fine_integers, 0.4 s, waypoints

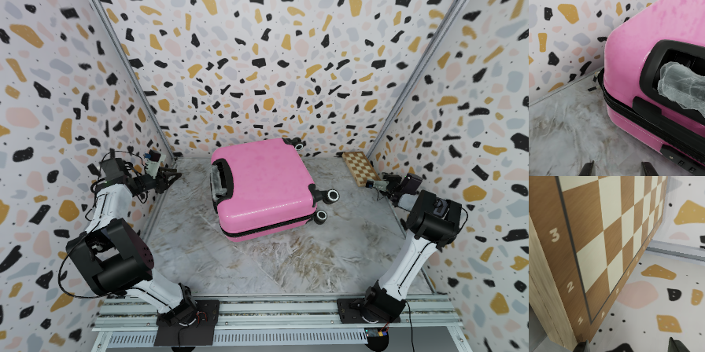R 547 -566 60, 90 -10 -42, 42 2 91, 49. L 427 395 243, 71 -60 -36, -64 -77 2, 28. Camera -58 62 802, 64 -2 -77, -1 -100 1
54741,-56643,6009,15290,14633,8716,4876,42729,39512,24302,21681,-7666,14818,2759

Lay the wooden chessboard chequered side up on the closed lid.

56952,-55832,9193,14488,14303,9472,4858,42714,39511,24303,21682,-7669,14821,2832
